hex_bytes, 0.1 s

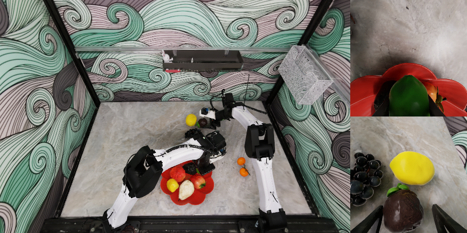R 172 840 672, -71 67 19, 5 -23 97, 77. L 130 812 362, 13 99 7, 45 0 -89, 42. Camera 883, 0 76 64, 100 0 0

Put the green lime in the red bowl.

7FB7FD8108008008002BB7FC7FF80D800800800FFF
